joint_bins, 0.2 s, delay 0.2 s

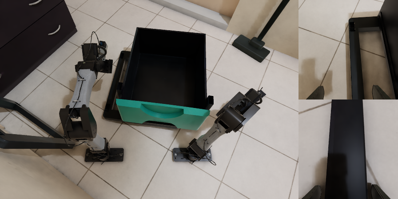R joints -49 107 52 4 4 5, 278 -570 17, 36 -52 -78, -82 -57 1, 65. L joints 2 89 80 -38 7 11, 432 227 224, 67 -9 -74, -18 -98 -4, 64. Camera -179 -5 994, 46 0 -89, 0 -100 0

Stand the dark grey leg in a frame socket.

128 128 128 128 128 128 183 127 127 127 129 126 128 179
